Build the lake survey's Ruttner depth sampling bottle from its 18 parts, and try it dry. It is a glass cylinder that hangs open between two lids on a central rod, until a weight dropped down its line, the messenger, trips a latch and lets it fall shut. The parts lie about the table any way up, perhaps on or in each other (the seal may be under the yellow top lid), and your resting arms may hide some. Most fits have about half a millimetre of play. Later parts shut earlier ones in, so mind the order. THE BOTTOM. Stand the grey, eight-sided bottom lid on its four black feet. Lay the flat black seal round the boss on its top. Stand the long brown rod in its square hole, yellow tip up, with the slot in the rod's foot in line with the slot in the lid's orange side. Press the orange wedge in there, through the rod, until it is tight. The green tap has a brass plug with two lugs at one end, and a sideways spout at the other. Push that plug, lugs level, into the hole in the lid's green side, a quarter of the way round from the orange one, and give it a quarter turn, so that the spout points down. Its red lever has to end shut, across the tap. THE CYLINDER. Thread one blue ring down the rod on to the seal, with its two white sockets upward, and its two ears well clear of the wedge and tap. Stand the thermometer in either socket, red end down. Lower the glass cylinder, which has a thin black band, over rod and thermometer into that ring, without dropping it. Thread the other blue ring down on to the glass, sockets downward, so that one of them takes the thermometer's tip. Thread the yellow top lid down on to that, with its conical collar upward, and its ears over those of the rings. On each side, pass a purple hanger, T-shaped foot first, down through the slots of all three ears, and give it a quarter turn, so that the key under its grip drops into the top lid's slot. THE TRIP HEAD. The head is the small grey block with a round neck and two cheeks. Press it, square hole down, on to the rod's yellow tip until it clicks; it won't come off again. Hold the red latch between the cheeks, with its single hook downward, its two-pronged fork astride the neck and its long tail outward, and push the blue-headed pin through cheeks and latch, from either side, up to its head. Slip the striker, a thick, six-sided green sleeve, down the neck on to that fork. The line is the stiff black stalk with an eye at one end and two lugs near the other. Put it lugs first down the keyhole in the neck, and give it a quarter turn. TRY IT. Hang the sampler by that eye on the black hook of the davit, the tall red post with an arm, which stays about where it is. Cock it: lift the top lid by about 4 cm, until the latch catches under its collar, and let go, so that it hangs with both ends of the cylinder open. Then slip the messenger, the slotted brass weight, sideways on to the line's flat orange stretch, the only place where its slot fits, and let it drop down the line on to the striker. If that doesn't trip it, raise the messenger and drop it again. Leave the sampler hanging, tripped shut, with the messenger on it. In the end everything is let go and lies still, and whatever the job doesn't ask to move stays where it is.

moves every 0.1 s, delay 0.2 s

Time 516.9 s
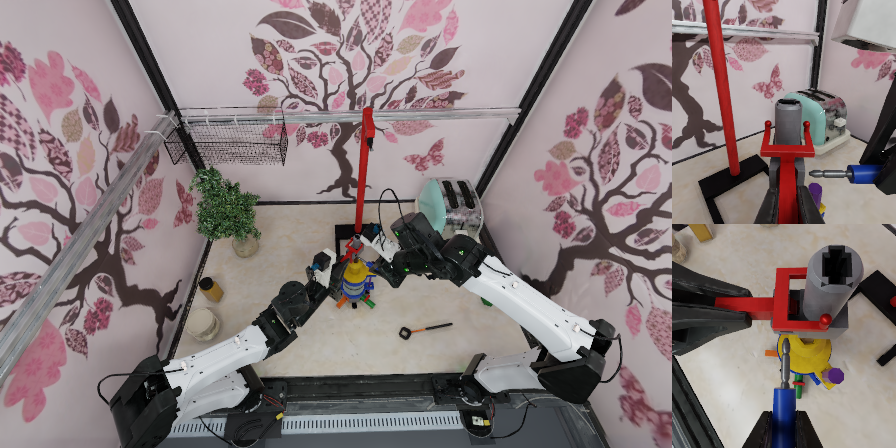C550 R522654338450578536561503579013 L504654344561499579579501439010

L500503500
hold
hold
hold
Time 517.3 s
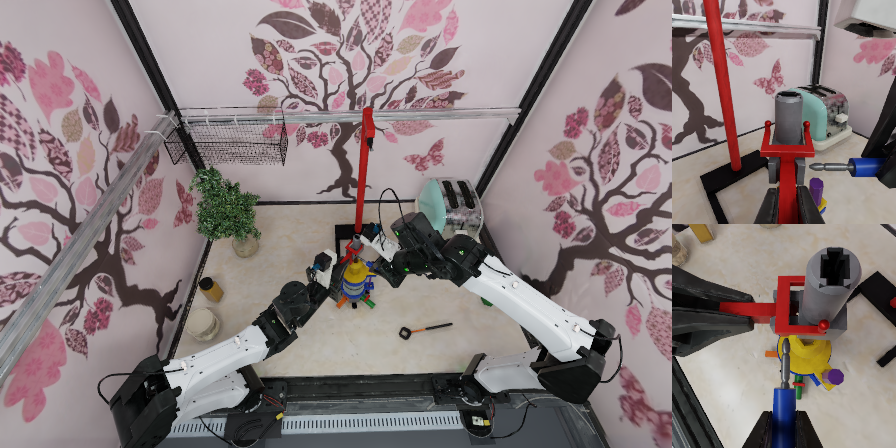C550 R522654338449578536561503579013 L504655344561501579579502439010

hold
R499499501500501500490
R498498501500502500490 L500498500
R496498502
R495497504
R494496505
